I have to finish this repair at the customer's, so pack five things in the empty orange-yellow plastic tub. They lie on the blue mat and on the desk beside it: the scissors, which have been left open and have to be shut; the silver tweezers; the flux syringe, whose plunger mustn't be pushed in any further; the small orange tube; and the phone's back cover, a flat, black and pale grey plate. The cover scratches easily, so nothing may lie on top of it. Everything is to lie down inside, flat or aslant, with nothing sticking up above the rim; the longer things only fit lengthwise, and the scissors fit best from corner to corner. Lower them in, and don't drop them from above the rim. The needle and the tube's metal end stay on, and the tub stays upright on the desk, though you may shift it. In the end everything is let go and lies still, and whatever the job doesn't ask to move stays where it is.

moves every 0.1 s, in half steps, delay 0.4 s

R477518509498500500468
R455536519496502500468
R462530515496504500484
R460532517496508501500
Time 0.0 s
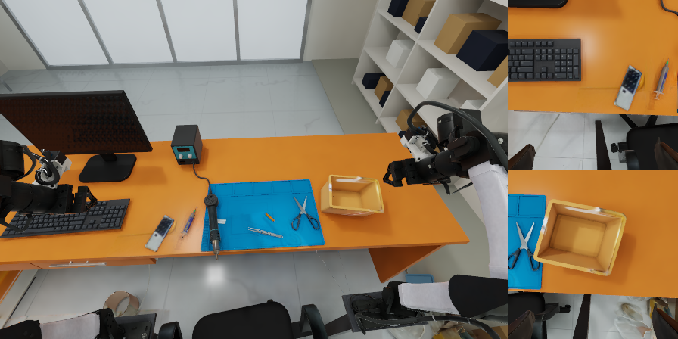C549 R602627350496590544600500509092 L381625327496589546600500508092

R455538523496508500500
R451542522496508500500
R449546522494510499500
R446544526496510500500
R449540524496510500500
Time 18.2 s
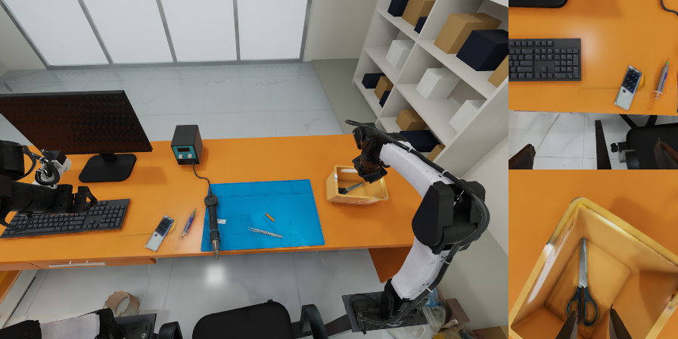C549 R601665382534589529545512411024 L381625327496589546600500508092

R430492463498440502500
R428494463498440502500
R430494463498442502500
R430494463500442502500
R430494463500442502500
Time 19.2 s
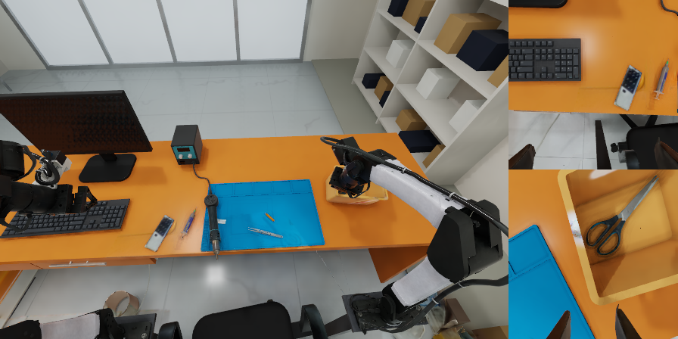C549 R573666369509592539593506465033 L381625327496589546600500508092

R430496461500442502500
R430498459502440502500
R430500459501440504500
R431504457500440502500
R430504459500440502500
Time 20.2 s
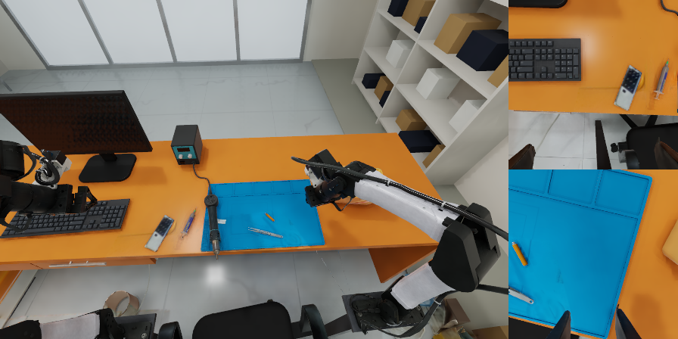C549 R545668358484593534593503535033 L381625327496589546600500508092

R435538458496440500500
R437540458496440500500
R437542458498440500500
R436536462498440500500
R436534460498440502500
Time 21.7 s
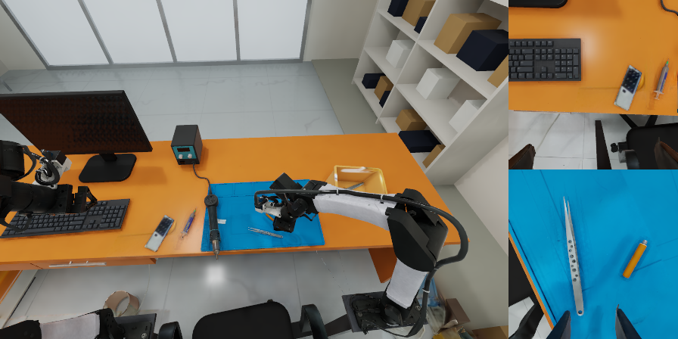C549 R517687345468594511530499595033 L381625327496589546600500508092

R496528481494490503500
R498522480494492503500
R500516480494492501500
R498512482494494503500
R498510484494494503500
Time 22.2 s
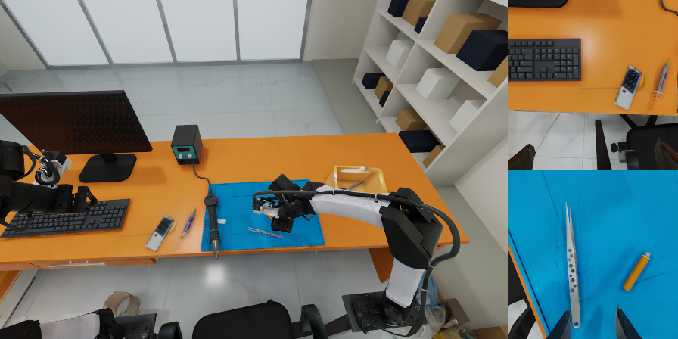C549 R515689345466593511526498597033 L381625327496589546600500508092

R498512484494496503500
R498512484494496503500
R500510486494496501500
R499506490
R499502494
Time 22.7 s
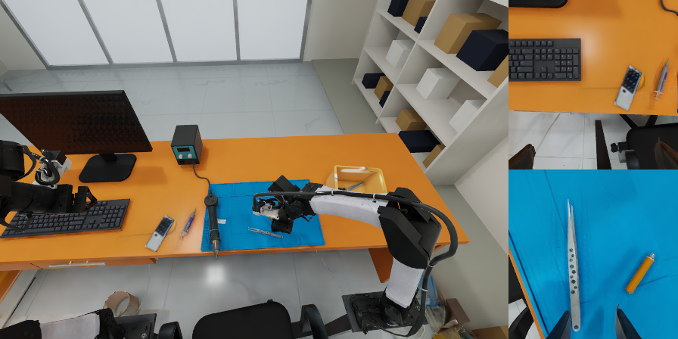C549 R515690345466593510524499597033 L381625327496589546600500508092

R500502496
hold
hold
hold
R487498492
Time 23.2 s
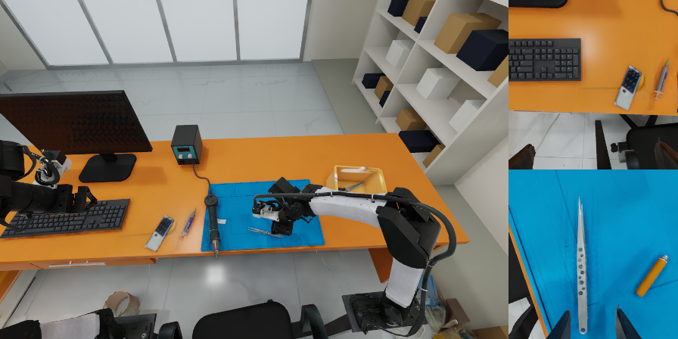C549 R515691343465593507523501597033 L381625327496589546600500508092

R471496486
R473496489
R482504502
R490506515504506502500
R492512517506506503500
R497516512504506500500
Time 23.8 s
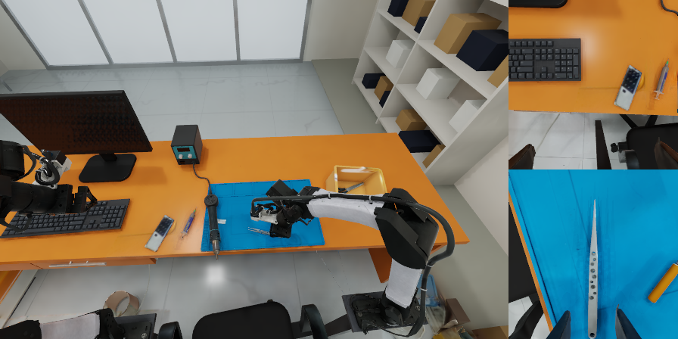C549 R513693339466594504519503598033 L381625327496589546600500508092

R503514508
R505516507500506498500
R503516508
R503518506
R503518506
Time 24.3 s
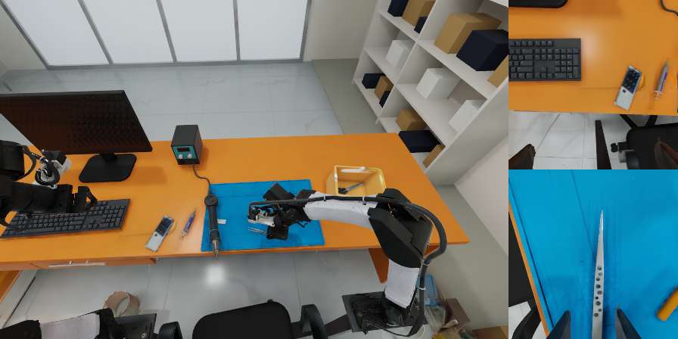C549 R511696340464593505519502598033 L381625327496589546600500508092

R503512506
R503506506
R503502508
R503502506
R503502506
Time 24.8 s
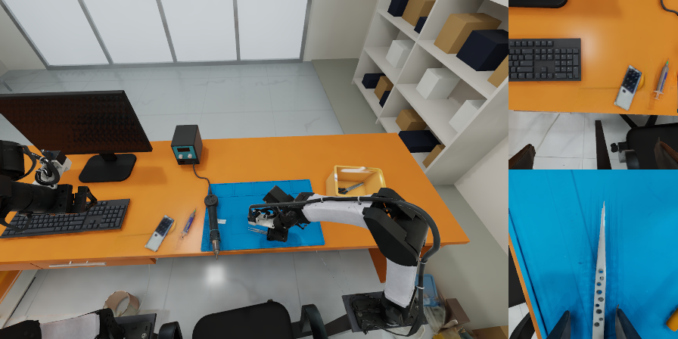C549 R511699340464593505519502598033 L381625327496589546600500508092

R503502506
R503502506
R503502506
R503502506
R503502504
R503500504502500498466
R504502502500500498466
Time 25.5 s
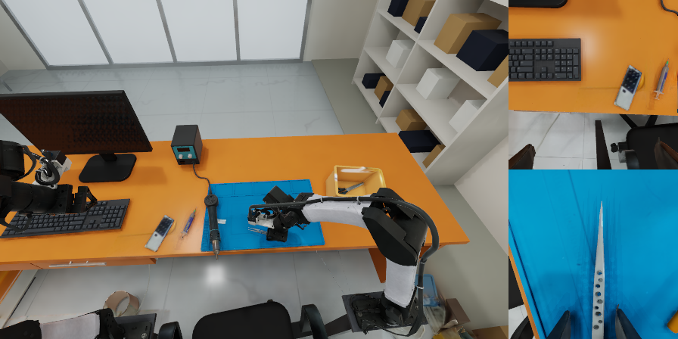C549 R511699340464593506521502598033 L381625327496589546600500508092

R504502502500500498488
R502500502500500498492
R502500500500500498492
R502500500500500498492
hold
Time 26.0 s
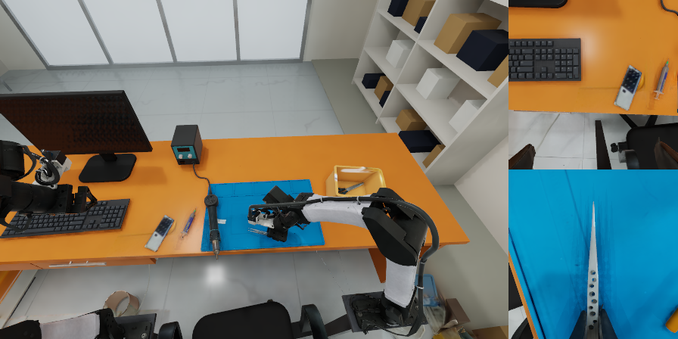C549 R511699340464593506522502598008 L381625327496589546600500508092

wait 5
R493466509503500504493
R486430514507500509493
R511402524509498511493
R534378534509494511493
R547376546512492516493
R544388554516490520493
R543412542512488520493
R546422534510486517493
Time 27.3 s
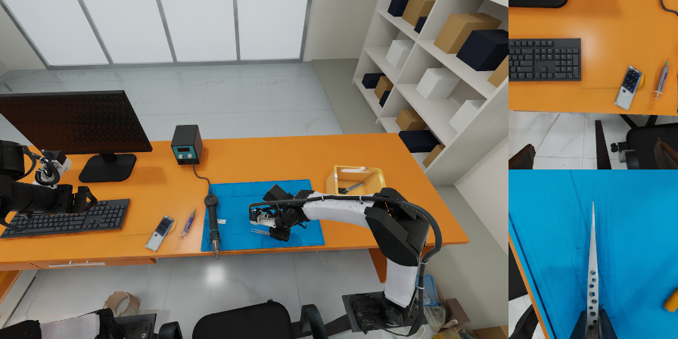C549 R518695340472596503523503597008 L381625327496589546600500508092

R548422534510484517493
R546422534510484517493
R546420538512484520493
R545420542513484522493
R541420539515484522493
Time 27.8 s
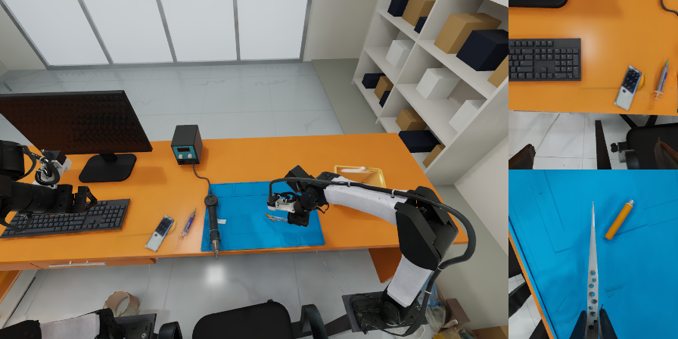C549 R531685348473596505523501597008 L381625327496589546600500508092

R541420541517484522493
R541420539518482520493
R541420539518484520493
R543422542518484520493
R547424544518484518493
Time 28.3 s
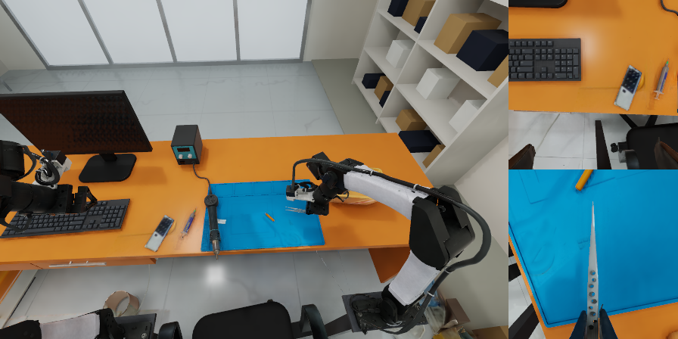C549 R548679355473596504519502598008 L381625327496589546600500508092

R545430544518484518493
R547438544518484518493
R549448542516484516493
R549458542514484516493
R551464543514484514493
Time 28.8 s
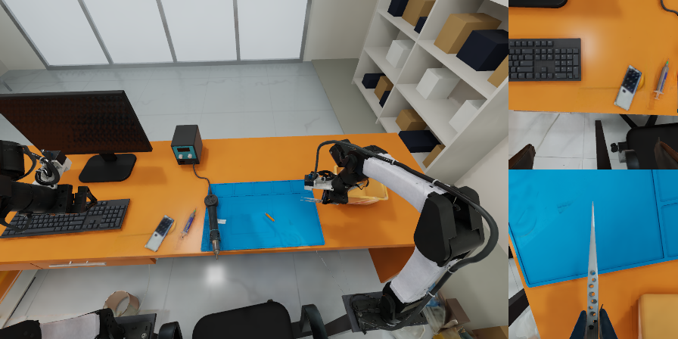C549 R562671362471596505516500599008 L381625327496589546600500508092

R553464545514484514493
R551466545514484514493
R553468547516484514493
R555470547516484514493
R553472545516486514493
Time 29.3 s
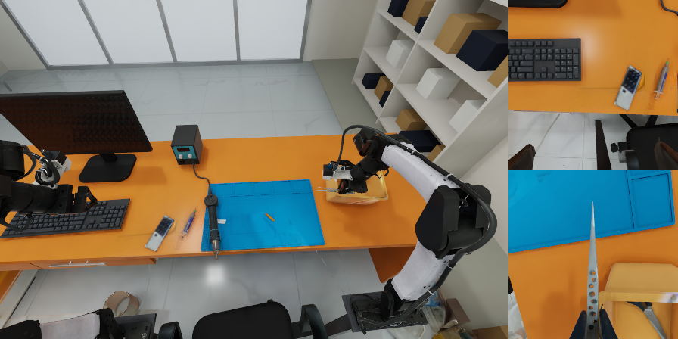C549 R577667369470595506512498599008 L381625327496589546600500508092

R555474547516486514493
R557474545517486512493
R557474547517488512493
R553480545517488512493
R545484542517488512493
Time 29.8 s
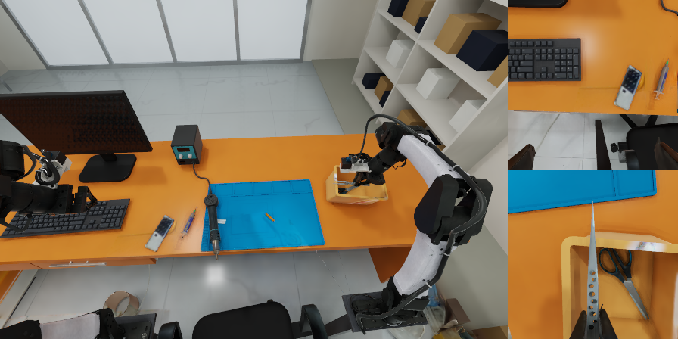C549 R592666376468595506508497600008 L381625327496589546600500508092

R536486537517490510493
R528484534517492510493
R511478526515492510493
R500476518515494512493
R490476515513496512493
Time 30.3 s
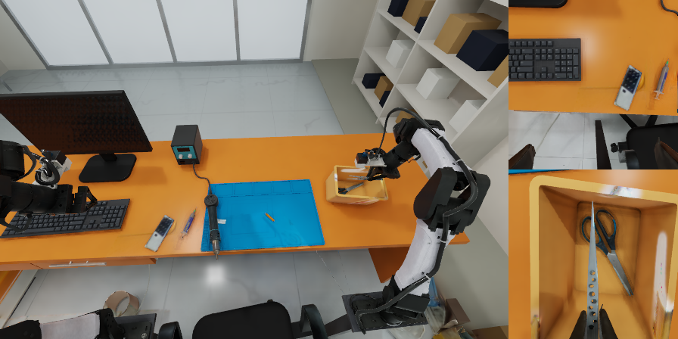C549 R606668382467594506504495600008 L381625327496589546600500508092

R490476515513498512493
R490476515513498510493
R490476513513498510493
R493480511511500509493
R495482507507500507493
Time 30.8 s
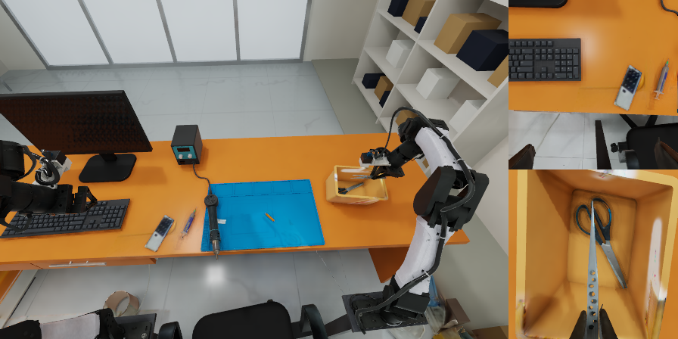C549 R609668384467594506501494600008 L381625327496589546600500508092

R497494506508500503493
R498506504
R496516498
R496520485
R498518486
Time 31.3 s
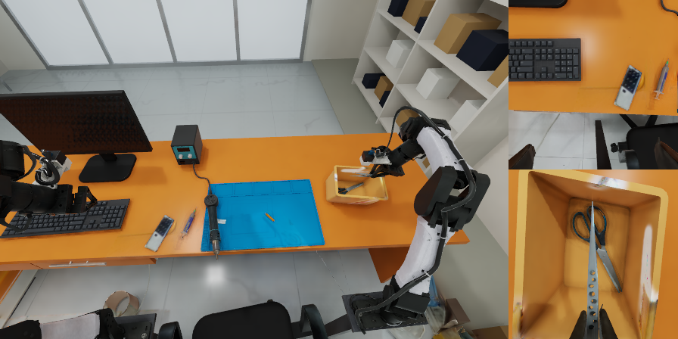C549 R608666385462592510501490599008 L381625327496589546600500508092

R498516486
R498514486
R498510486
R498504486
R497498488
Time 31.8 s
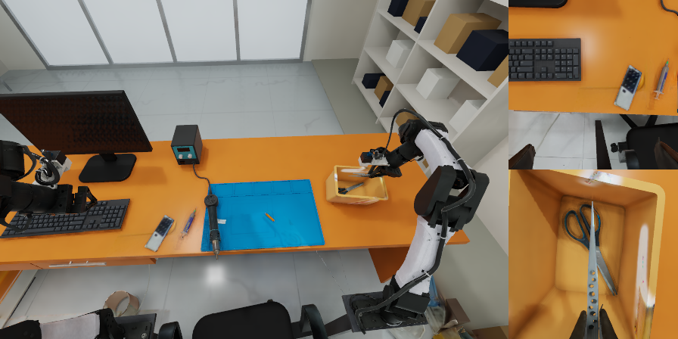C549 R608670387462592511501488599008 L381625327496589546600500508092

R497498488
R497498488
R497498488
R497494490
R499494494
R500496496
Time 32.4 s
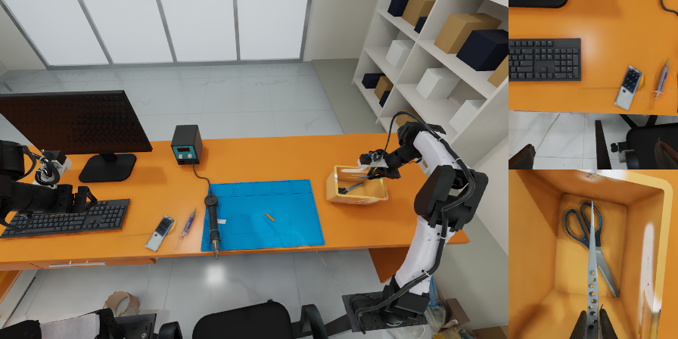C549 R608672386462592511501489599008 L381625327496589546600500508092

hold
hold
hold
hold
hold
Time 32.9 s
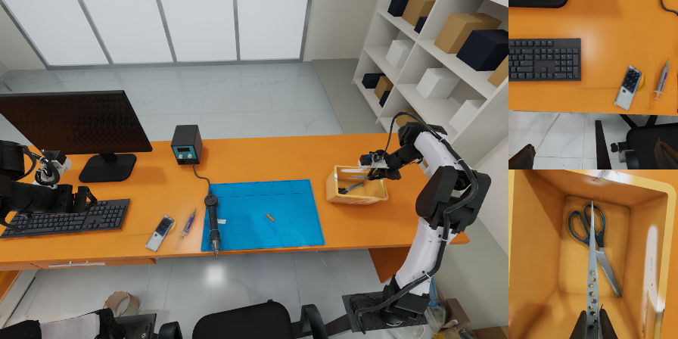C549 R607671385462592511501489599008 L381625327496589546600500508092

R496514501500506500493
R490526501500510498493
R484542498498510500493
R480550498496508500493
R472560499
R468562500
R474544499
R478540497494502501493
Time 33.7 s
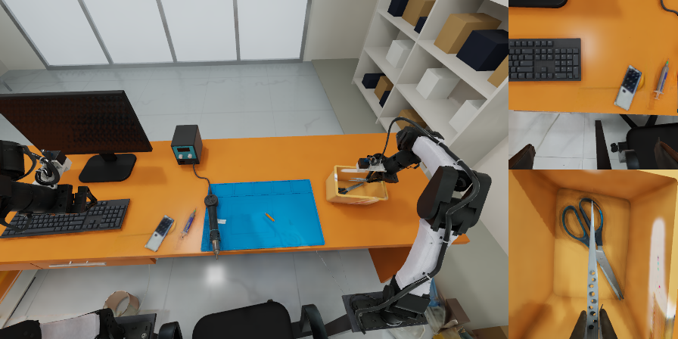C549 R607678386463592515505486599008 L381625327496589546600500508092

R480542500
R480544500494500501493
R480542498494500503493
R482542498492500503493
R482542496492502503493
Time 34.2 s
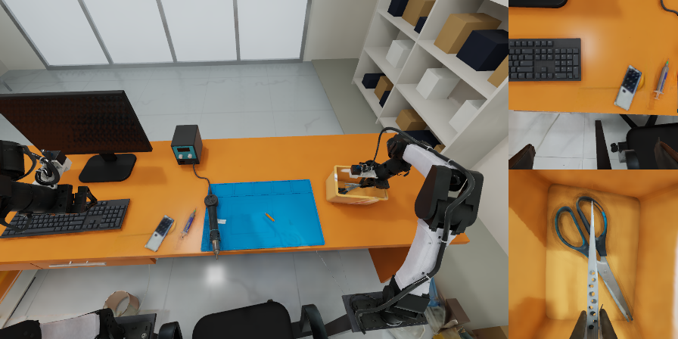C549 R604686386464592516506485599008 L381625327496589546600500508092

R480544496492500503493
R479548493490500503493
R481544494490500503493
R483542494490500503493
R485542494488502503493
